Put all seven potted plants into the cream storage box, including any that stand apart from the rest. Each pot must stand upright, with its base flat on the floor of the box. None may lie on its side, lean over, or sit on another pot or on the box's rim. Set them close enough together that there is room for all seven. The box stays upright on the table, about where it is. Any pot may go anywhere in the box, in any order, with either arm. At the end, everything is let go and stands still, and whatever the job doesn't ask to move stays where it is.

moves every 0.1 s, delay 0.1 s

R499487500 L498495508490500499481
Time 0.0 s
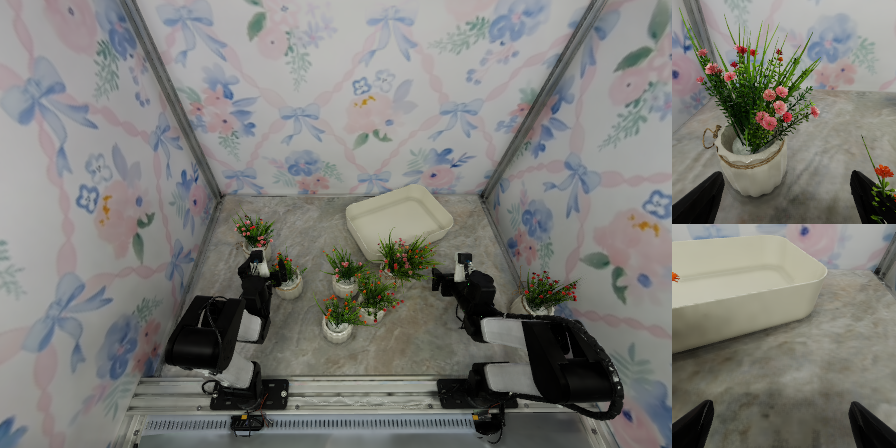C551 R595704368498541591600498503095 L444693373491515598600501509095

R499473500 L497491516481500498481
R484450498499495499493 L495483525472499497467
R470436496496489498493 L494491525462499496476
R447450487489483497486 L494513518452500496468
R435474479482481495490 L494525509448500495479
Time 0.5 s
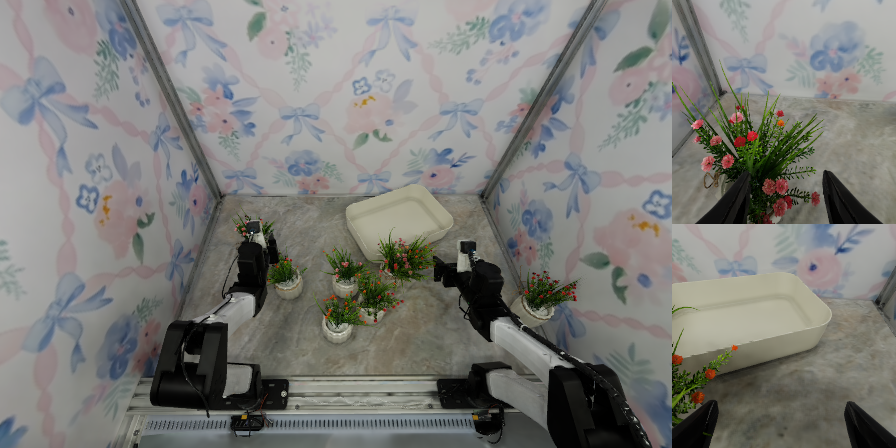C551 R586679369488534593599498513083 L442677387490534593599500510045

R424508472477480492485 L497533496458500496489
R425522471478481491490 L499536484470500497500
R427523474481483491485 L500533478480500498500
R428516478484484493490 L500519486489500498500
R426508482488485494485 L500509494495500498500
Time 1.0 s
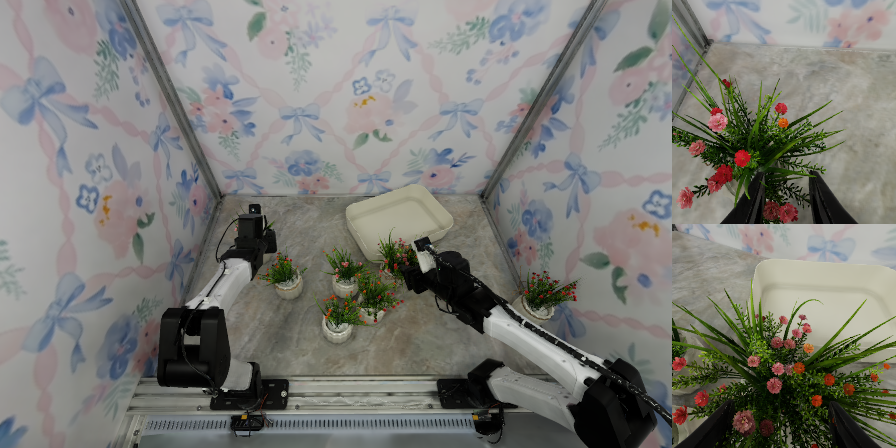C551 R550682358464558573588495548059 L442685387491564577600502510034

R424503483490484496490 L499504497497499499500
R423503483490484496485 L499502499
R424503484490483496490
R435503486491486497490 L499497502
R446503487492488498494 L499496503
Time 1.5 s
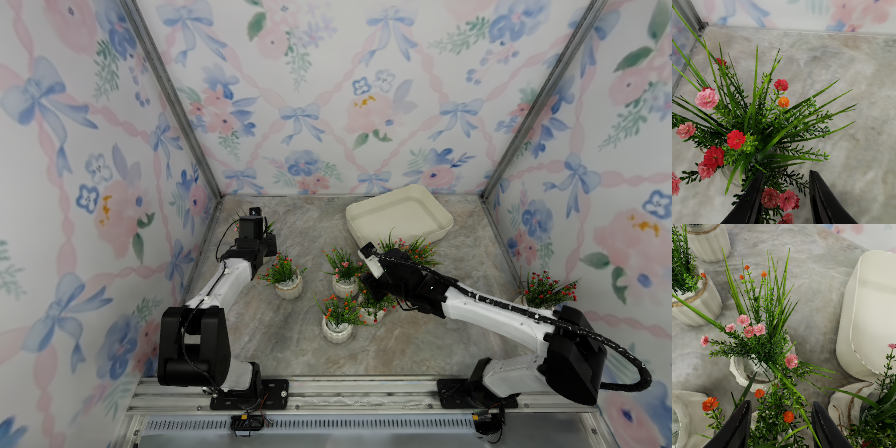C551 R520684352452568556574496567039 L442687386492567574599501510034

R470502490494493499500 L499495503
R486500493496496500500 L500496503
R496499496497499500500 L500497502
R497498498 L500498501
R496497499
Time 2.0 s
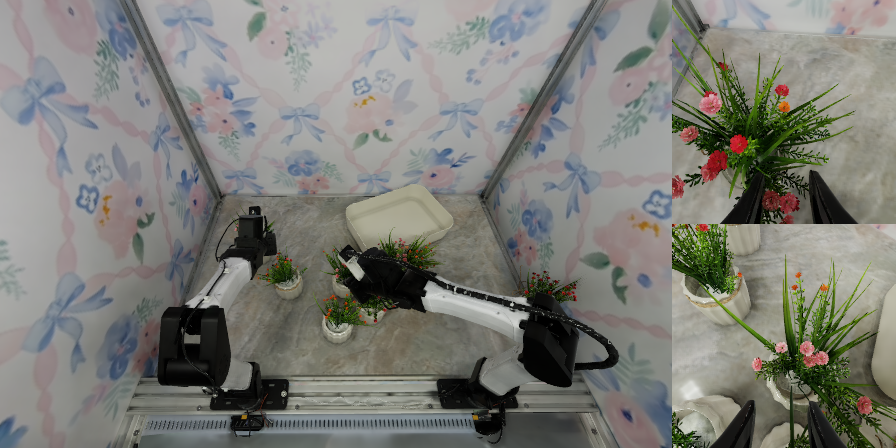C551 R511686350450572548568498573034 L442686386492566574599501510034

R495496499
R496497499
R497500499
R498502499
R499502499
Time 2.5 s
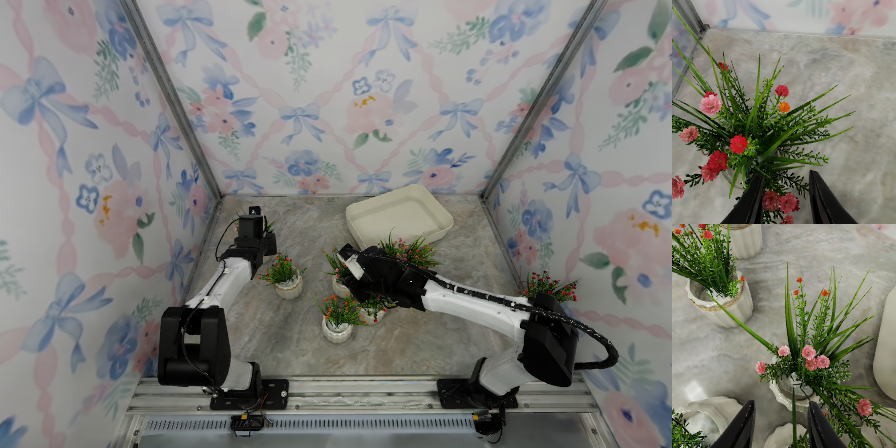C551 R510685350449572548568500573034 L442686386492566574599501510034

hold
hold
hold
R493505505
R486512510
R479524515
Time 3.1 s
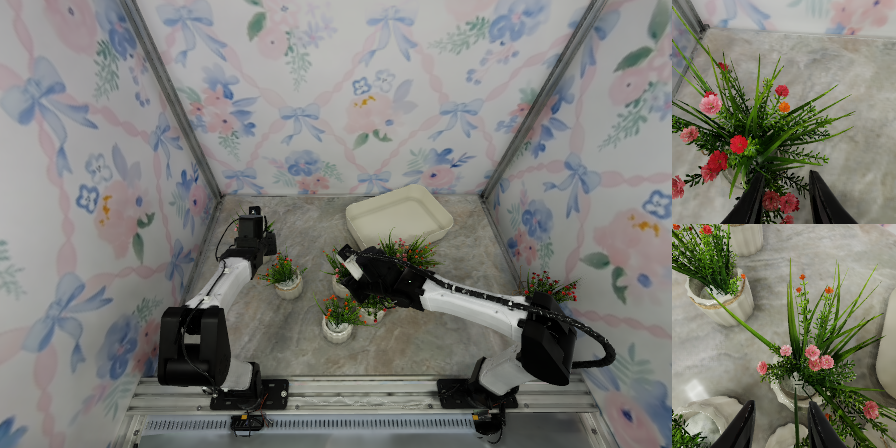C551 R509686350450573547568500573034 L442686386492566574599501510034

R475531518
R480530514502500503500
R485525510503500504500
R491516506504500505500
R496515503503500504500
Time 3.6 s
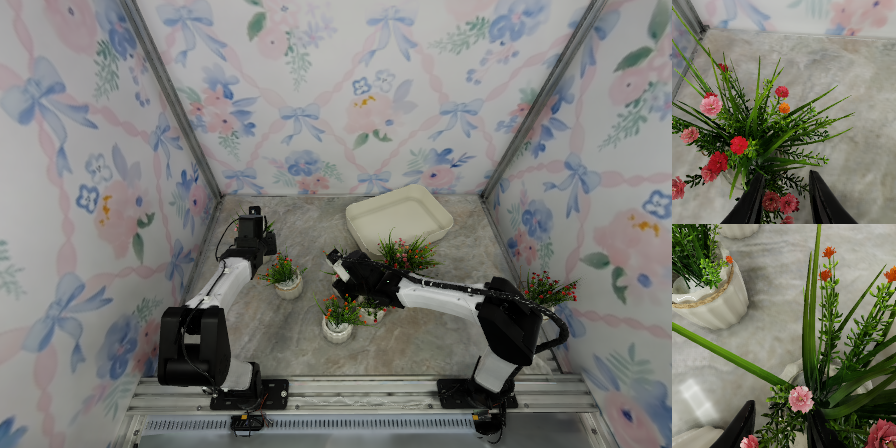C551 R503699354451574546568499573034 L442686386492566575599501510034

R499512501
R500508501
R500505501
R501506500
R502507499
